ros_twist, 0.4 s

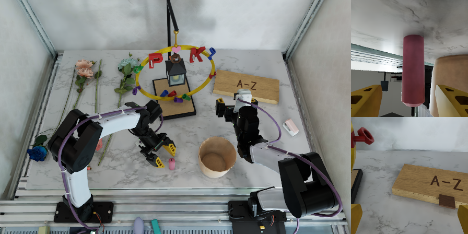R 382 -244 143, 96 2 -27, 3 -100 1, 93. L 174 13 62, -49 -58 -65, 77 -64 -1, 50. Camera -158 -9 950, 50 -1 -87, -1 -100 1

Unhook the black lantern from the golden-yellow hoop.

right_twist: {linear: {x: -0.091, y: 0.201, z: 0.076}, angular: {x: -0.02, y: -0.25, z: 0.19}}
right_gripper: {position: 0.093}
left_twist: {linear: {x: 0.065, y: 0.089, z: 0.075}, angular: {x: -0.50, y: -0.87, z: -0.18}}
left_gripper: {position: 0.062}
